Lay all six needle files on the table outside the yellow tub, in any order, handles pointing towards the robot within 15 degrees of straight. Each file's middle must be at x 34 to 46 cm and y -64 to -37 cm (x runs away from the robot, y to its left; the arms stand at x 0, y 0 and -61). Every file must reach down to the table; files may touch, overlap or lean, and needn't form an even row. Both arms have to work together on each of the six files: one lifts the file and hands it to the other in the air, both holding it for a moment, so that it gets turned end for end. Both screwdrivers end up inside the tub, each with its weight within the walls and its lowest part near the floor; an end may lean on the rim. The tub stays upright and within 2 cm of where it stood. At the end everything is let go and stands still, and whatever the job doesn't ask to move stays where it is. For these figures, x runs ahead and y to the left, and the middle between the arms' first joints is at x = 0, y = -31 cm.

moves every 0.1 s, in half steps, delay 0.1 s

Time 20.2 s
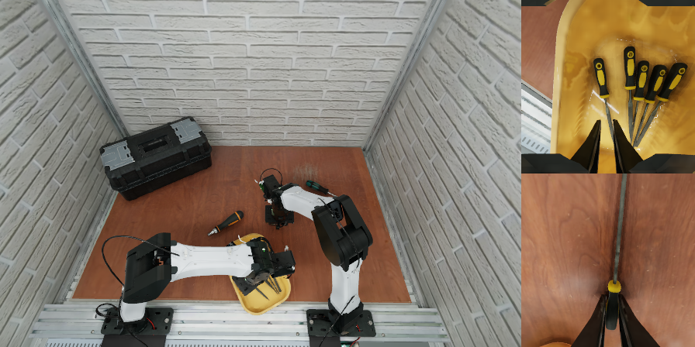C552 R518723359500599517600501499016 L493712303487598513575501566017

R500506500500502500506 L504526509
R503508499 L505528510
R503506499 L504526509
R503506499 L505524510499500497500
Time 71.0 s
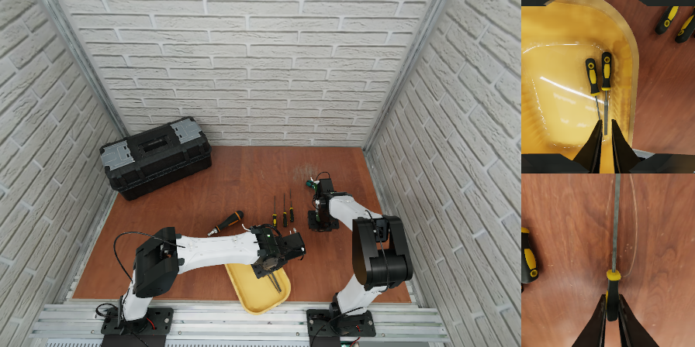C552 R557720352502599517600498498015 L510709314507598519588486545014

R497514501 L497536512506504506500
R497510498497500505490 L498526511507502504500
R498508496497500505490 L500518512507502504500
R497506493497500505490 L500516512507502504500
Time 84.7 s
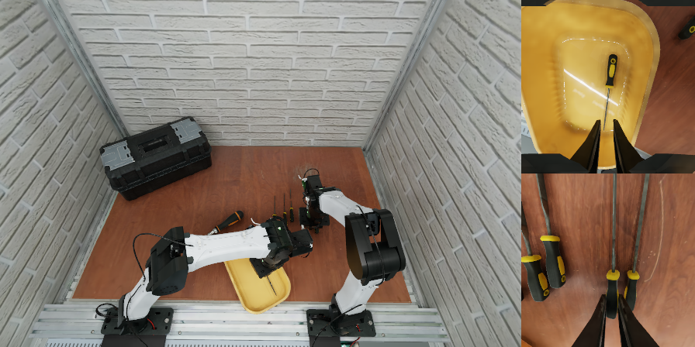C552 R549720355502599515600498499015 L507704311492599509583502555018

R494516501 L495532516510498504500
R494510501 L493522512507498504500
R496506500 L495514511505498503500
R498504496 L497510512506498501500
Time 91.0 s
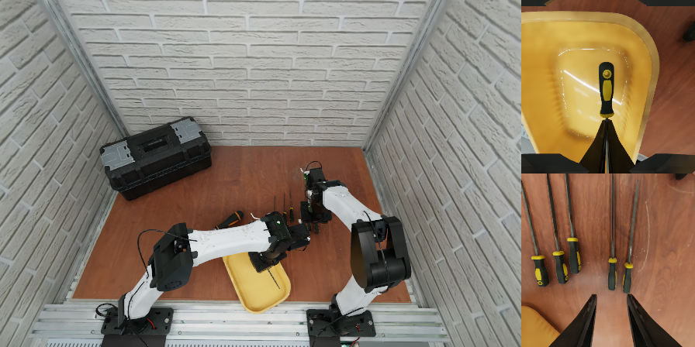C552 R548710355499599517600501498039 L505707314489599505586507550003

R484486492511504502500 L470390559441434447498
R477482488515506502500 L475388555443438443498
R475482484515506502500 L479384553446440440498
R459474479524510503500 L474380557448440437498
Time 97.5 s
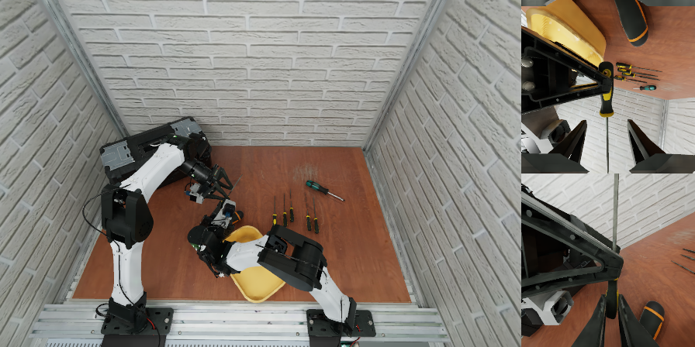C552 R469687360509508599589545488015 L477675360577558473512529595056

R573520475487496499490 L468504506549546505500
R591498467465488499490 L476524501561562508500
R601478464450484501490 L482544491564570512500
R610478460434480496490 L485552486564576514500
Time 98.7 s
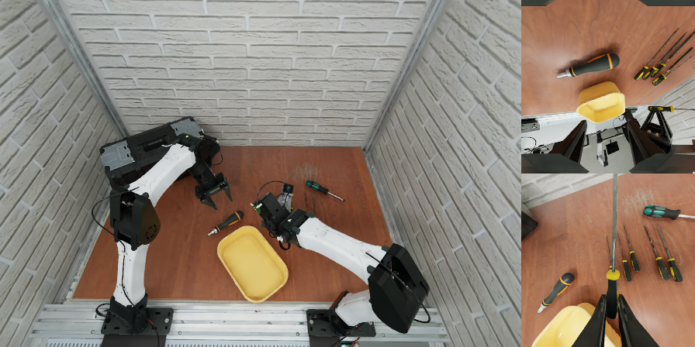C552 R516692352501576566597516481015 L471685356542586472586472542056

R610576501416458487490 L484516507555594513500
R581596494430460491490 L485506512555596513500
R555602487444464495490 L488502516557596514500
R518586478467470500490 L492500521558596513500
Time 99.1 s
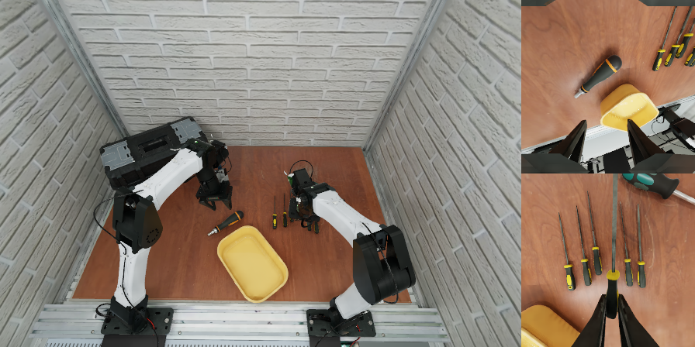C552 R539704356503595531599501485015 L469690355525594477596473494056

R497570482482478503490 L494500525558594513500
R492554486492486505490 L498508525559590511500
R495548490497492505490 L502516527557586510500
R495542492 L506532520545566507500
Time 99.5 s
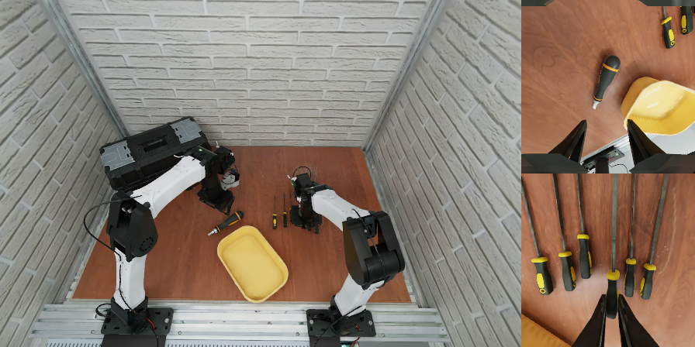C552 R541716354501599517600499497015 L468694354510599492581487442056

R494538494 L509544520534544502500
R494530494 L506544513521524501500
R497526493 L503536507512510500500
R498518492 L507512511511506497500
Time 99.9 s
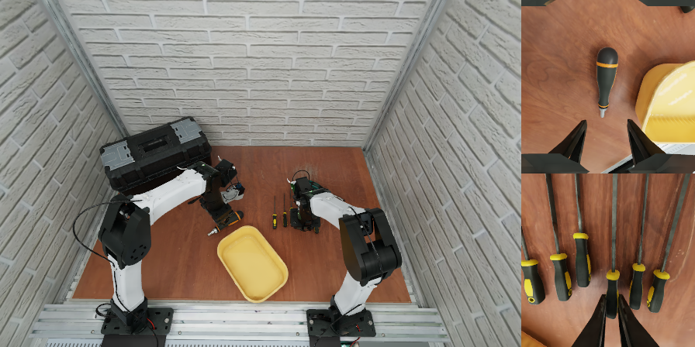C552 R541721354500598518600500499015 L466703352505600498566495425056

R497516489 L510496514510504495500
R499514487 L512488515510504495500
R500512486 L510486514509502496500
R499514483 L507488511508502498500
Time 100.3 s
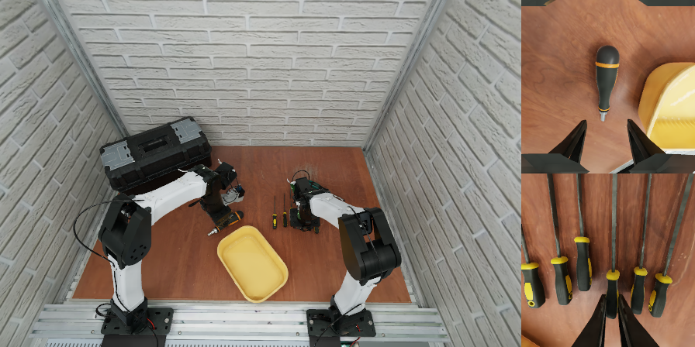C552 R540721355500598519600501499015 L466705352505600499565496424056

R499512483 L507488511508502498500
R500510486 L508488510508502498500
R500506493 L507488507507502497500
R500504496 L504490505
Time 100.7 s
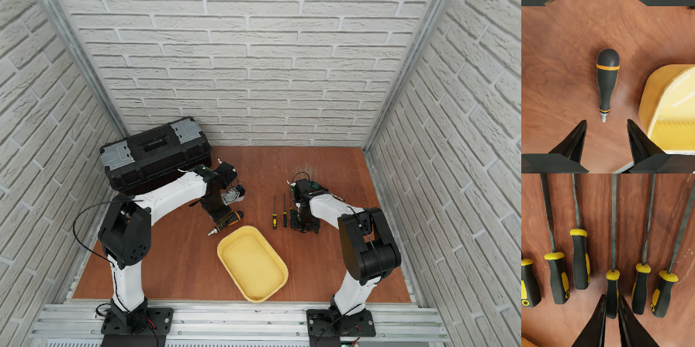C552 R540722353499599517600501499015 L467704353506600501565497424056

L502494504
hold
hold
hold
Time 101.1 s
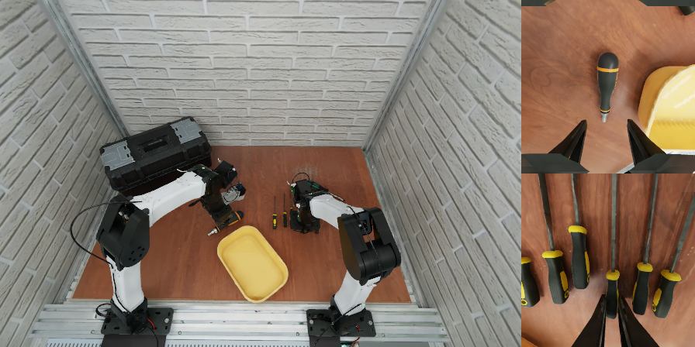C552 R540723353499599517600501499015 L467703353507600503564498424056

R500498500501502498514 L506492494498500499477
R500496500500502500509 L513482487497502498477
R500496500500502500507 L525472471492506495487
R502496501 L535468456488508493500
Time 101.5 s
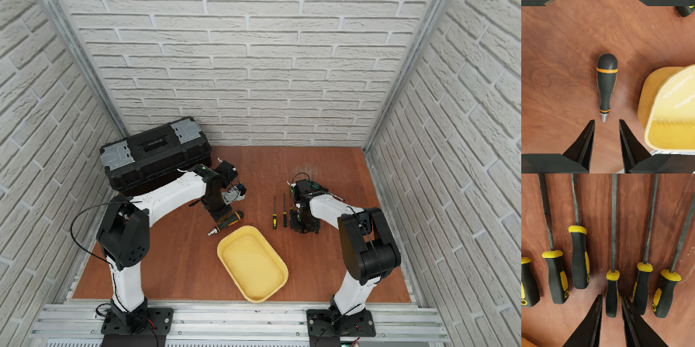C552 R540723353499599517600501499025 L468703353507600503564498423034

L541480438485508490500
R502496501 L544492426481510488500
R502478501 L540512433481506488500
R502460501 L533534440482504491500
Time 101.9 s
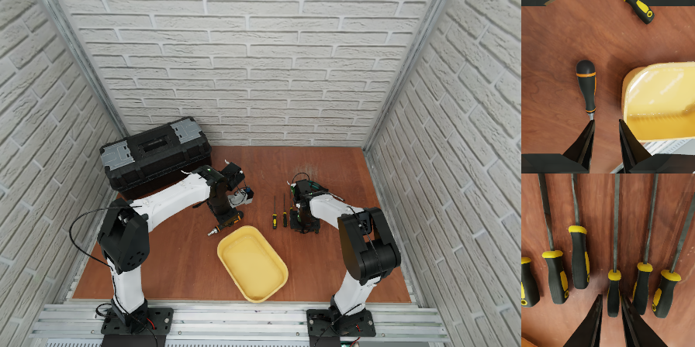C552 R540723353499599517600501499024 L474699347511599500559494419033

R502422508501496498500 L519546458484500495500
R504386519504494500500 L516546475490498496500
R528376550506470501500 L513542487492496497500
R555388570504448500500 L511542490494496499500
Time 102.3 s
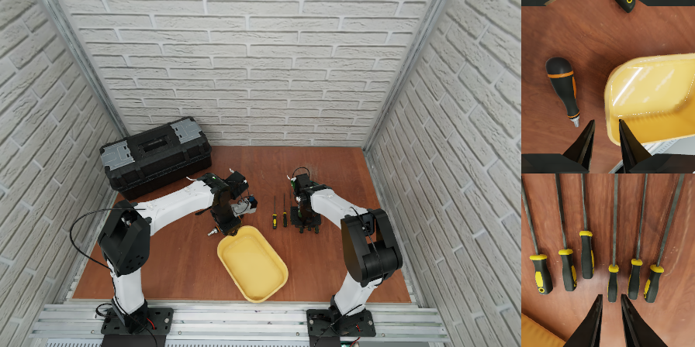C552 R541714355499599516600501501024 L478703340513599494555488418033

R575428580498428499500 L508542491493496500500
R576466578493414496500 L506544487491496499500
R567494575489404495500 L503542488490496501500
R561496576491400499500 L503542488490496501500
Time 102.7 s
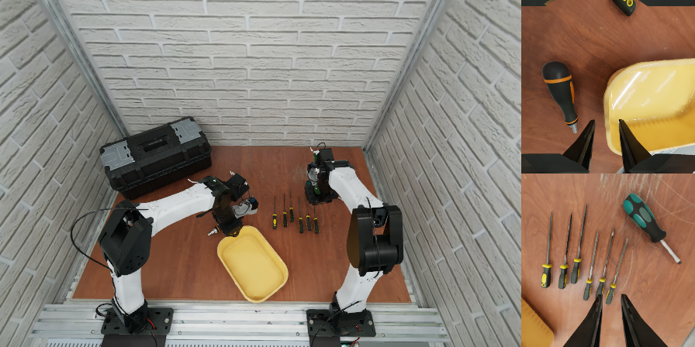C552 R552702369496598520598500521024 L479705341515599496556488418033

R559486582494398501500 L503536488491496504500
R561480583498400503500 L501534487491496504500
R552490568496408502500 L500532486488498504500
R540502549493418503500 L497532486488498504500
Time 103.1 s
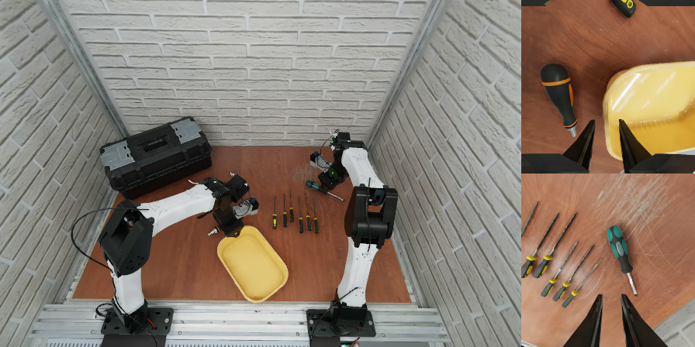C552 R566701388490598515577498564024 L480706341516599496556488418033

R520518517491438504500 L497532486488498504500
R504528500490454505500 L497530486488498504500
R494520487490470505500 L496526488491498504500
R492508490494482506500 L496518491493498503500
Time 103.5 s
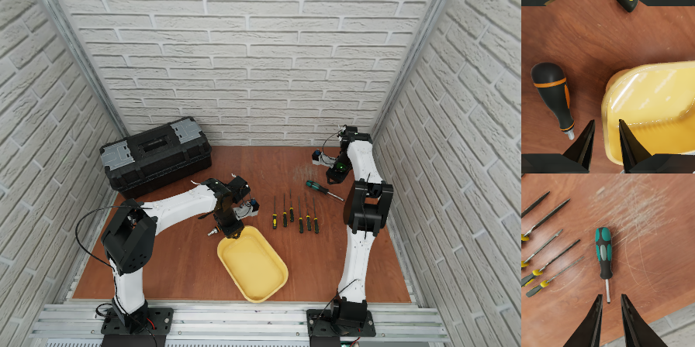C552 R571704394487599510557499582024 L480709340515599493556486418033

R493498493497490505500 L499506494
R493494496499494506500
R493494496499494506500
R495494497499496506500
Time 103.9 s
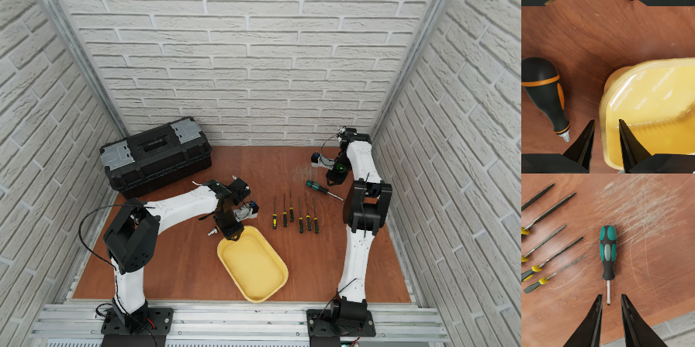C552 R571705394486599508553500585024 L479710339514599491557485419033

R497496498
hold
R498504496
R499504497
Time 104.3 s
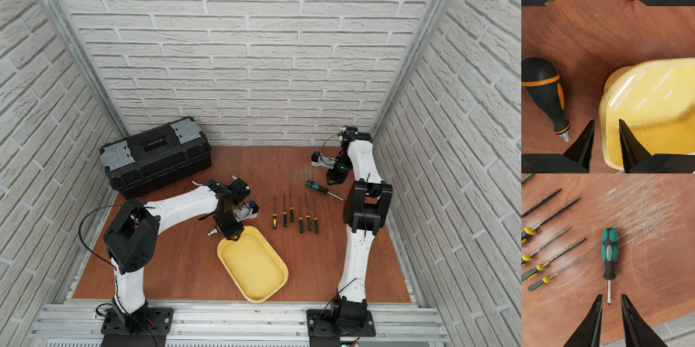C552 R570704393484598508551501586024 L479710339514599491557485419033

hold
hold
hold
R500500500499500497522 L499500502500500500467
R500500500501500498522 L499500502500500500467
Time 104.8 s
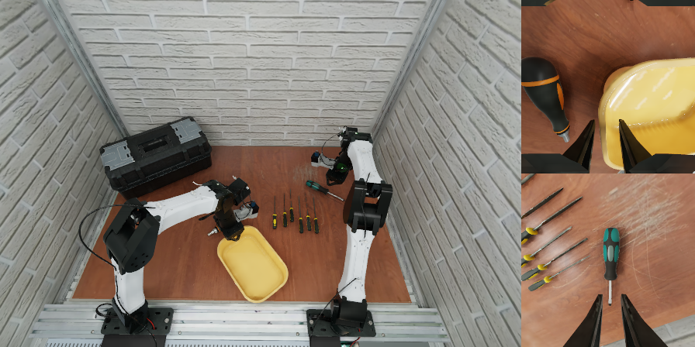C552 R570705393483598507551502586028 L480710339514599491557485419024

R500500500501500498513 L499500502500500500487
L499500502500500500495
L499500502500500500495
L499500502500500500495
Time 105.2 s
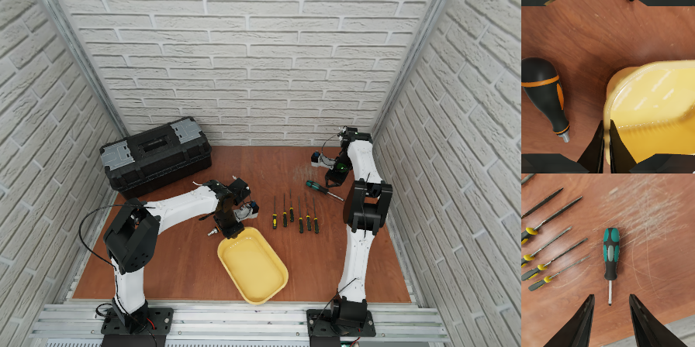C552 R570705393483598507551502586045 L480710339514599491557485419007

R494520499498502499500
R487536501
R482556505 L503500499501502498495
R480566513504504498500 L508500495501504498495
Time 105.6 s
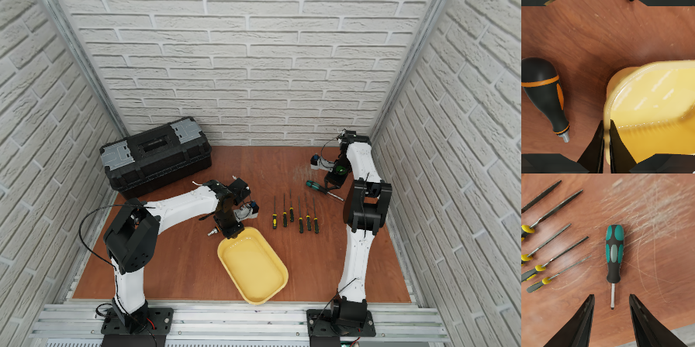C552 R570709392483598505551505586045 L480710339514599491557485419007

R481560519507504497500 L514500490500510500495
R485552524508504498500 L520500484500514500495
R494538525509504496500 L524500480500518500495
R497534520507504497500 L526500481500520500495
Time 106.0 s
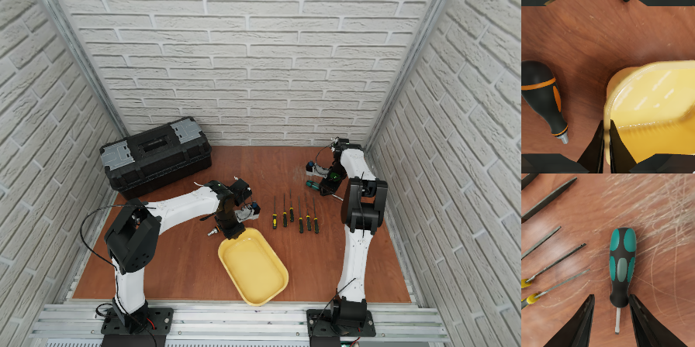C552 R567717392483598504552505586045 L481710338514599491555485418007

R497528512 L522500483502518501495
R496520510 L517498487502516501495
R497514505 L512500489502512501495
R498510503 L507500493502508501495
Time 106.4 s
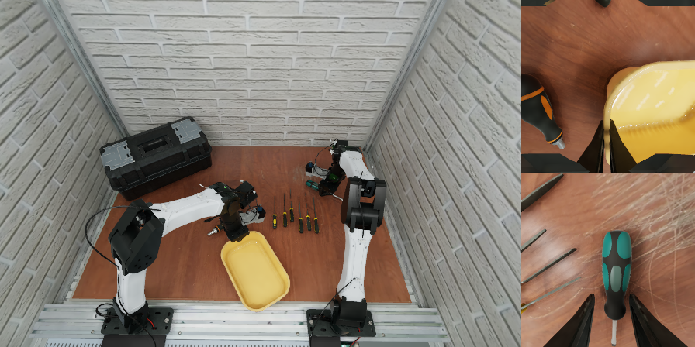C552 R567721394483598508552502585045 L484710336514599490549485414007

R497510501
R497510501
R497510501
R498508499
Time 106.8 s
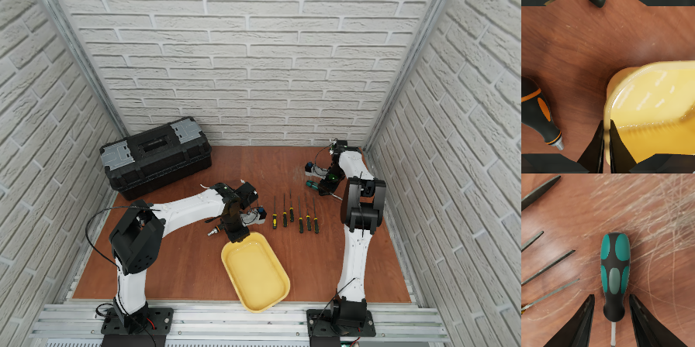C552 R567721394484598508553502585045 L485710335514599490548485413007

R501506498
hold
hold
hold
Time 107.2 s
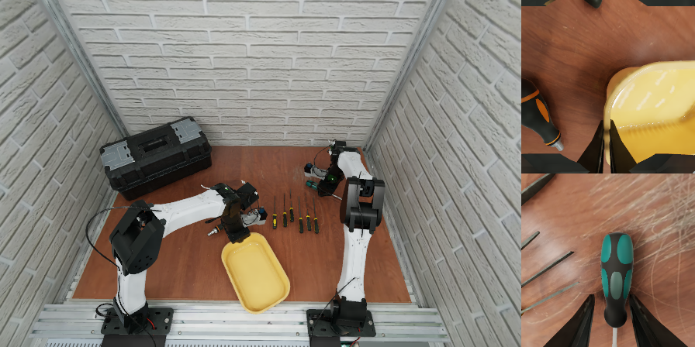C552 R567722394484599507553502585045 L485710335514599490546485413007

hold
hold
R500498500500500500460 L499500502500500500540
R500498500500500500460 L499500502500500500540
R500498500500500500474 L499498502498500499538
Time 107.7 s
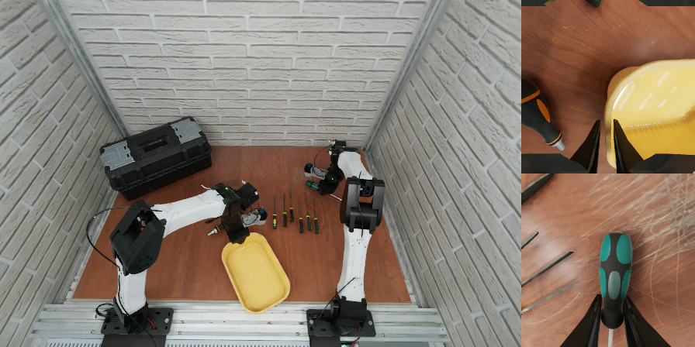C552 R567722394485598508553502585027 L485711335513599490546486412031

R501498498499500502474 L500496500498498499512
R500498500500500500474 L500496500498498499506
hold
hold
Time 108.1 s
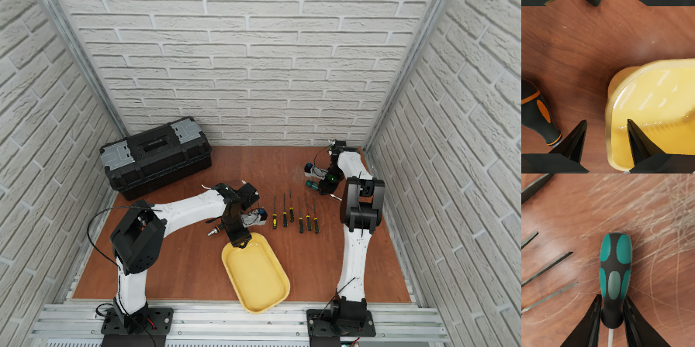C552 R567722394485598508553502585027 L485711335513599490545486412056

hold
R500480500
R500464500
R501432503 L500486500
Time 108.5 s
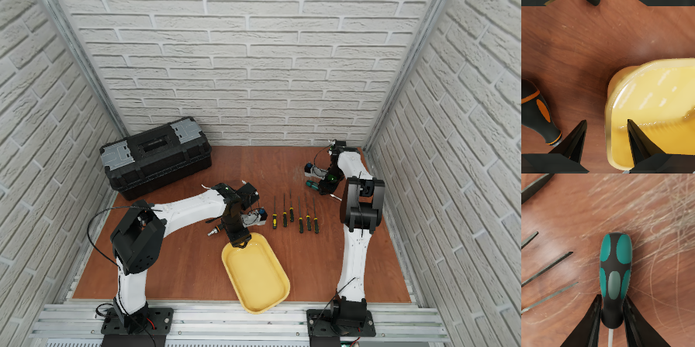C552 R567722394484599507553502585027 L485711335513599490545485412056

R501400506 L499474502
R492360502 L495456504
R482340487500502500490 L492442502
R443352452496508500490 L474436515502496501500
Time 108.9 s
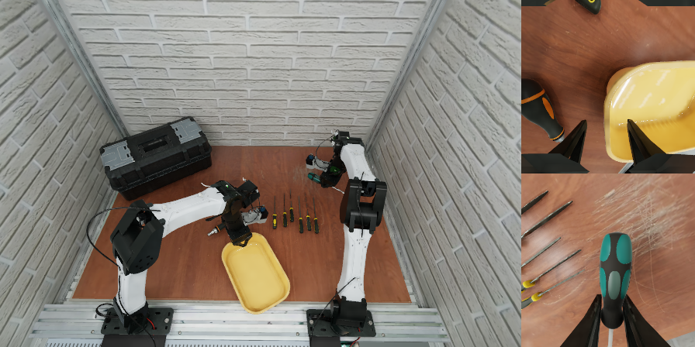C552 R567708396485598510553500585027 L486707335513599490545485412056

R407374423491512499490 L459432528505494503500
R371422393487518499490 L440448547511488505500
R358432388492522497490 L431462558515486507500
R362436397502528497490 L426476565518486509500
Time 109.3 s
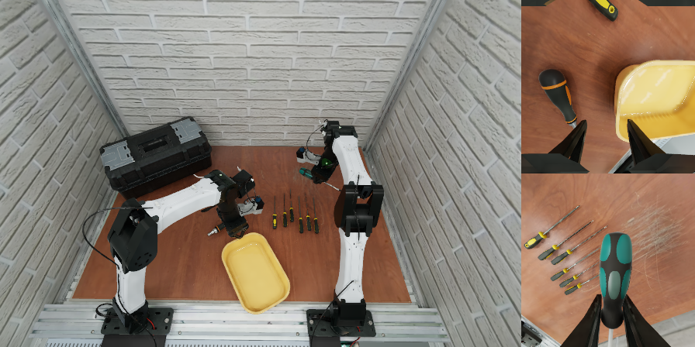C552 R552695386486599503556505583027 L481701341512599491550486415056

R371440412509532496490 L429482569520488510500
R381450416514536497490 L443492561519490507500
R386458410513538499490 L455502552519492507500
R397466398514540500490 L474510538517498503500
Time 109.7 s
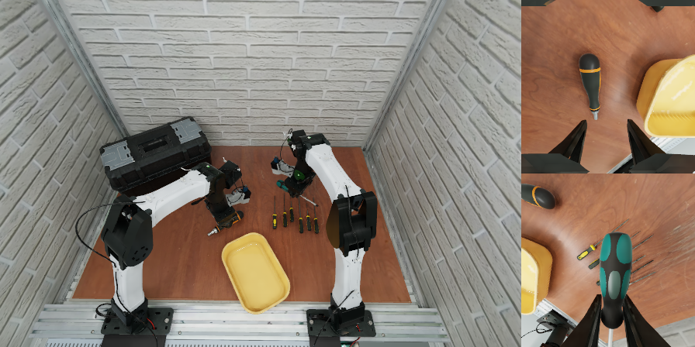C552 R529690367490600500563506577027 L470701350508600496558492419056

R404466390515540502490 L483520523512500503500
R420474379518542504490 L488516511508502503500
R431478377519544507490 L490510508508502503500
R446486372521544508490 L492504509506502501500
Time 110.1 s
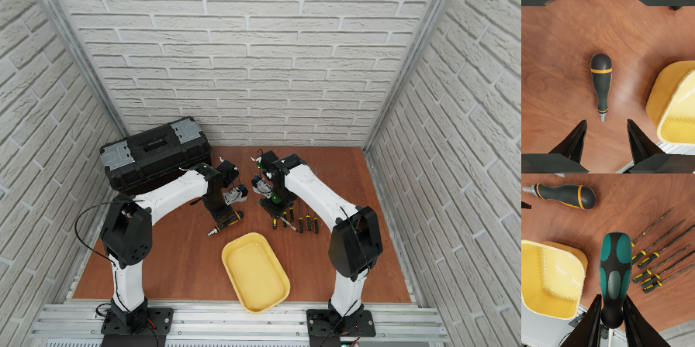C552 R513690345494600501572504569027 L469703352507600500559496419056

R450490372520544510490 L491504506506500501500
R457514381521544511490 L491502504
R459536389520544513490 L491502504
R470578434519538512490 L491500504
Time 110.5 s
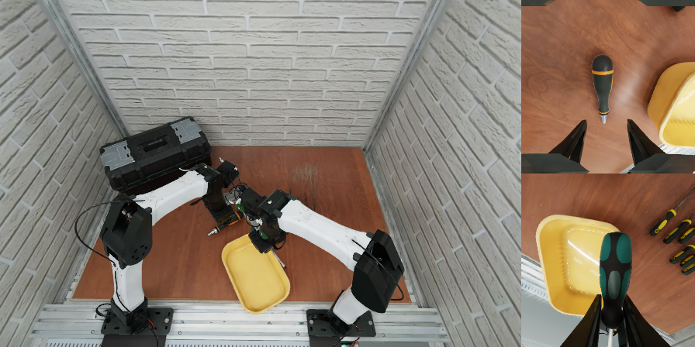C552 R506694319496600506581500559027 L469704353507600501559497419056

R476606478518530513490 L495494504
R478602517518524516490 L498492503
R471586531518516516490 L501490503
R463558536517510518490 L502490501
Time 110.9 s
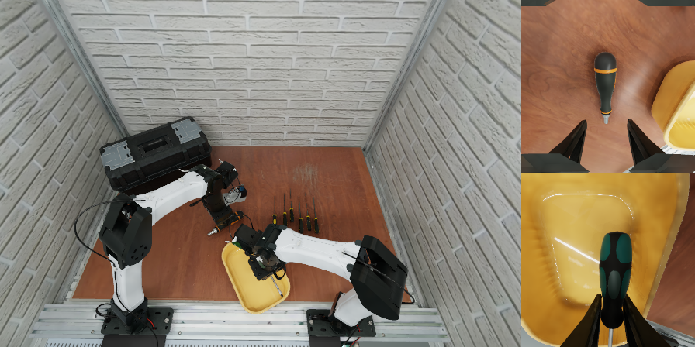C552 R507712309499600507587498550027 L468704353506600502559498419056

R464542534517506518490 L500494500
R472526530517504515490
R480518525514502511490
R483508523514502508490
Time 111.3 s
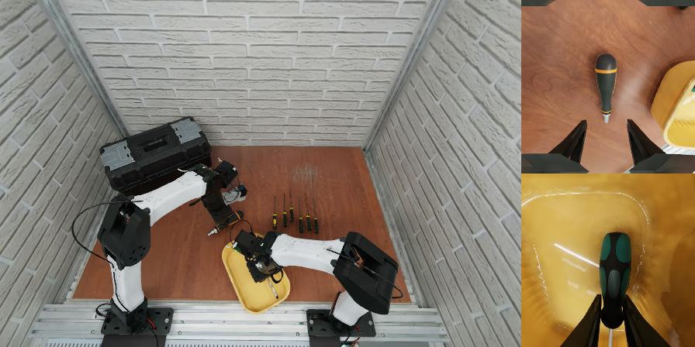C552 R504720310495600509588500548027 L468703354506600503559499419056

R486500522512502507490
R490500520510502506490
R494498517508502505490
R495498516508502503490
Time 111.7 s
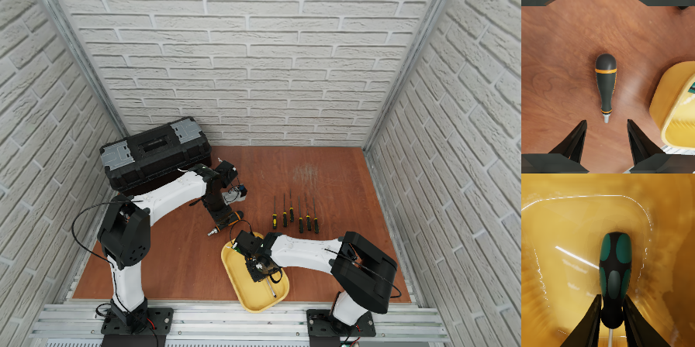C552 R503721312493599511588501548027 L468703354506600503559499419056

R494498513508502503490
R495498511508502503490
R498496511506502501490
R500496507
